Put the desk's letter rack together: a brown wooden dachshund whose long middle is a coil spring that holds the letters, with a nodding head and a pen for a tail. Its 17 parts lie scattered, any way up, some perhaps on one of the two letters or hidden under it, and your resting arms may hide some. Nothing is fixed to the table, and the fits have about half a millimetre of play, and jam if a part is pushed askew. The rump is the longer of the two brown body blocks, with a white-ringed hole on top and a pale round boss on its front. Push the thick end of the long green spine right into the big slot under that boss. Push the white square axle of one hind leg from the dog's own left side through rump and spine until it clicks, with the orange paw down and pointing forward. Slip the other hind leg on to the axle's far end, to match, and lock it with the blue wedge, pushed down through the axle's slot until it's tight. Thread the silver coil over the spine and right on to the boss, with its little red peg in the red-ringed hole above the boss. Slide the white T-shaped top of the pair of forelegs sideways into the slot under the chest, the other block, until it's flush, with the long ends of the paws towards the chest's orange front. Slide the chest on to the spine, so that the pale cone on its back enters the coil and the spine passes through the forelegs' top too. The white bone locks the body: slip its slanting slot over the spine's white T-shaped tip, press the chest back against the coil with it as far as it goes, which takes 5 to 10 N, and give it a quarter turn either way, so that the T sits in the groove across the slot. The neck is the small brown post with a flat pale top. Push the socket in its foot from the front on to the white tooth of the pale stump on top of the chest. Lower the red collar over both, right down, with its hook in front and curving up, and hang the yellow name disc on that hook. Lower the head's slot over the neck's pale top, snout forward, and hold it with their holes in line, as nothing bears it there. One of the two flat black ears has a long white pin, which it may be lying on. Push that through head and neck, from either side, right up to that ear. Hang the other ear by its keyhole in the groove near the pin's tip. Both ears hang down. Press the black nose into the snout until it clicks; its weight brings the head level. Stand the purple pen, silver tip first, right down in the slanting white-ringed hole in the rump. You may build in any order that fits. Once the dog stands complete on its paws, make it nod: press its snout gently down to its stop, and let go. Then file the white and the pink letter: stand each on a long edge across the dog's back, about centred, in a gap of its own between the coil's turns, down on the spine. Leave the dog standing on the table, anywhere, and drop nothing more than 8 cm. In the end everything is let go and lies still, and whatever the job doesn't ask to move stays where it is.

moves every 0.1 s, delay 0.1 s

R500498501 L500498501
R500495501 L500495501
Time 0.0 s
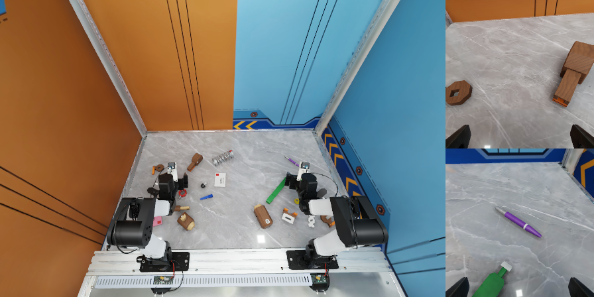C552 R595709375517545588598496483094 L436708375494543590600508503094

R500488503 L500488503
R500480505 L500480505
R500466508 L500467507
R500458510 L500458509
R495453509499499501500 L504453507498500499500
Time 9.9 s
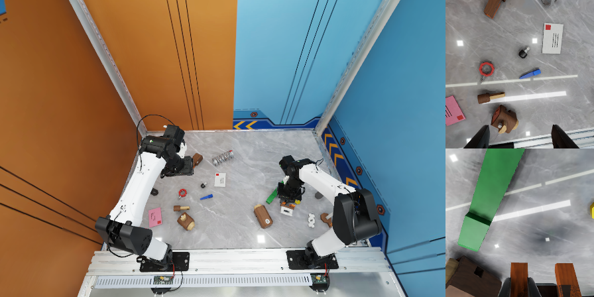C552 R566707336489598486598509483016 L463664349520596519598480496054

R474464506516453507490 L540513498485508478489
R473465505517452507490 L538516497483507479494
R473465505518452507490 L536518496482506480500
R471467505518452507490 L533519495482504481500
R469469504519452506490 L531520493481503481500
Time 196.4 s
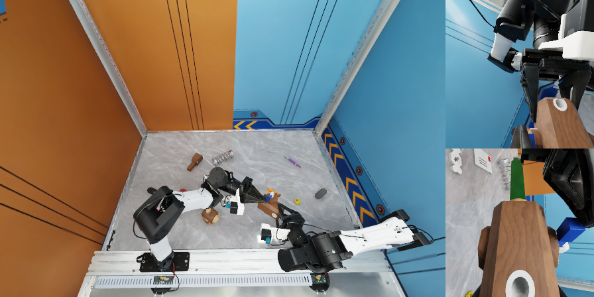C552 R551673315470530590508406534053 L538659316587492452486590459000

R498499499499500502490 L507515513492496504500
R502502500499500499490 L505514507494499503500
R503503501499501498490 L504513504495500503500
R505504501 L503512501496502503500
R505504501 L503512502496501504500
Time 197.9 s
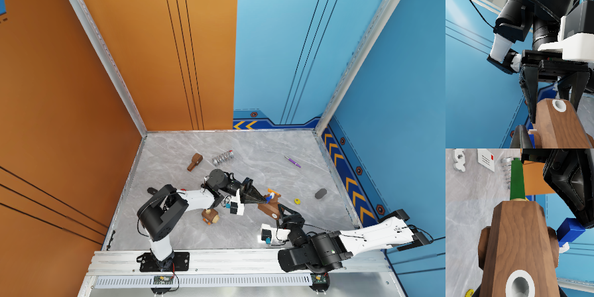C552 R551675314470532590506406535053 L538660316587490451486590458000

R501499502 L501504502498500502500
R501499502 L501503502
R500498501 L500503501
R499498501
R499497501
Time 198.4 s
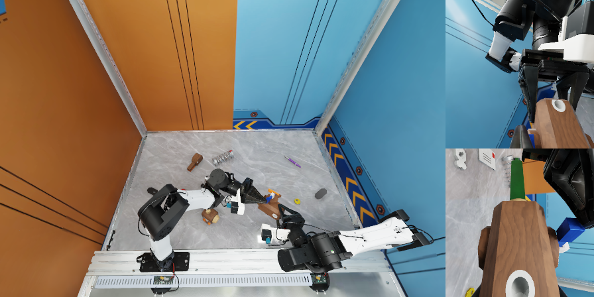C552 R552675315471532590505406535053 L538661316587491451485589457000

R499497501
R499497501
R499497500
R499497500
R499497500
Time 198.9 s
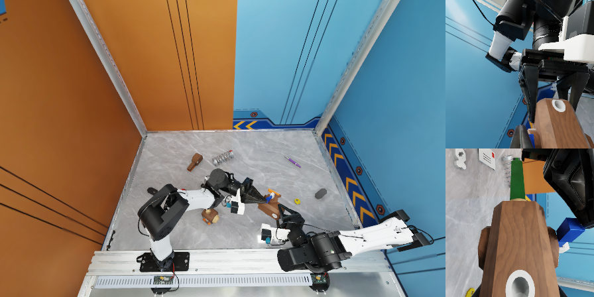C552 R552675315471532590505406535053 L538661316587491451485589456000

R500497500
R500497500
R500497500
R500498500500500500490 L497500501500500500514
R501500500 L495500503500500500505
R499502500498501501490 L487499505
R498506500495501500490 L480497506
R494512502489503503490 L475500517497497502500
R492517504483505505490 L472502527494494504500
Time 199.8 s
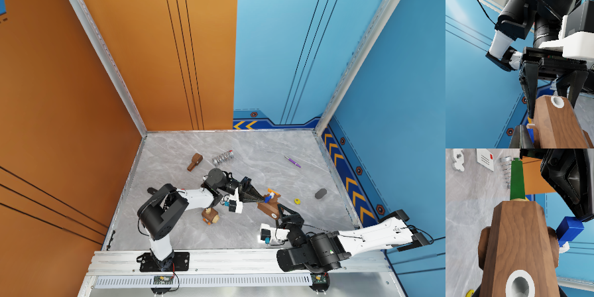C552 R550675315471531590508407535053 L535662319588491453484587453001

R486521505477505508490 L480504545488489507505
R482530502472501506490 L490501553487486507505
R474536499468496506490 L497502559485484508513
R467538497466492508490 L501501565486482508513
R462533498467489511490 L499504567486480509521
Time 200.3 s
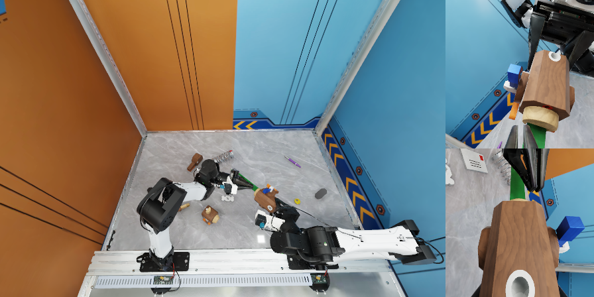C552 R547676321478539590531416544053 L529671339595497470480567429010

R457527498468487515490 L497508567485480510514
R453521500470485517490 L493510565485479511520
R450516501472482520490 L490511566486479512514
R449512504475480521490 L484510564486479512521
R447509505477477522490 L480509564487480513514
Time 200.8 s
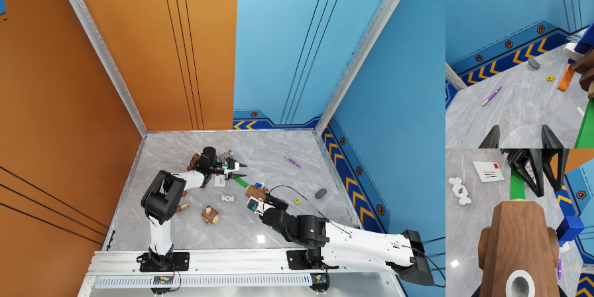C552 R539682330473556579547437561053 L525684367599514498494533406047

R446505507480475523490 L475509561486480514520
R445502508483472525490 L471508559485480514513
R447500509485470525490 L466504555485481515507
R449499509487468525490 L461501552484481515500
R454502507489465525490 L456497546483481515500
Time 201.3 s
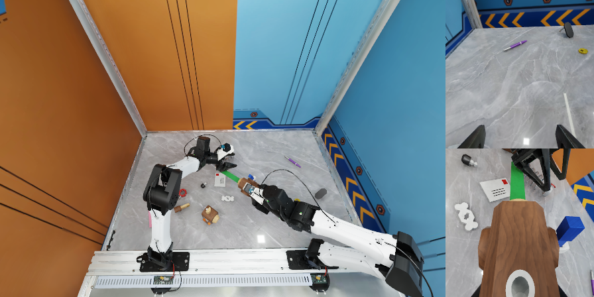C552 R532686342459560569554456571053 L511693389591538516517501401066

R459504504491464524490 L452495540483481515500
R466508499493462524490 L448495531481481515500
R471513494494461523490 L446496526480481515500
R478516488494460522490 L456508518484485512500
R482514483495459523490 L467519512488489510500
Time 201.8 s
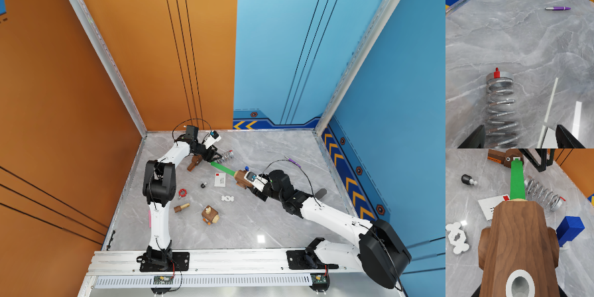C552 R531694355441556558551470580052 L489698401575563521544476414066

R487509478498459525490 L491522509495495506500
R490505473500458527490 L511517513503499502500
R494501467502458528490 L519501519510501499500
R497495464504459529490 L522489522514502498500
R498488460506460529490 L519482522516502497500
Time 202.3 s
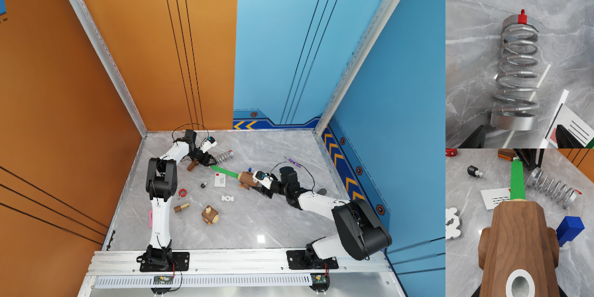C552 R537704359427549548543479588053 L486711398569571513552465422066

R499485457506462529490 L513481522516501497500
R494481456506464526490 L510480522516501497500
R490478455506466524490 L508480521515502497500
R485476456504469521490 L508481519514502497500
R485481455501471518490 L508480518514503497500
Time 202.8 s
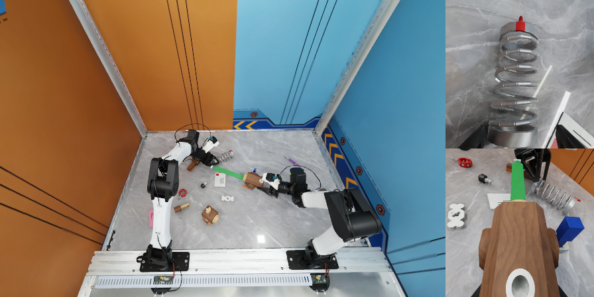C552 R542704360416534541535476591052 L488712399568571515552466422066

R486487454498473516490 L509480518514503497500
R487491455496474514490 L508480518514502497500
R488492455495475514490 L507481517513502497500
R488493456494476514490 L506483514511502497500
R487493457494476514490 L504484510509502498500
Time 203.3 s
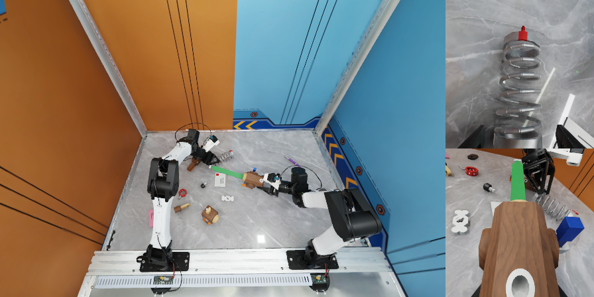C552 R542703358414532539532475591052 L489711402569570519551471419066

R486490461495477513490 L503486507506501498500
R485486466497478513490 L502489504504501498500
R486484469497480512490 L502491501
R487485471497482512490 L501492499
R489486474497484511490 L501493499
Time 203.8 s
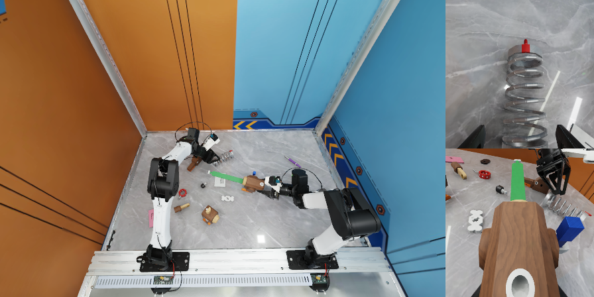C552 R541704354410530532526478594052 L489709404570568522550474418066

R490487477497485510490 L501494499
R492488480498487508490 L500496499
R493490483498489507490 L500498499
R494491487499491506490
R495491490500493505490
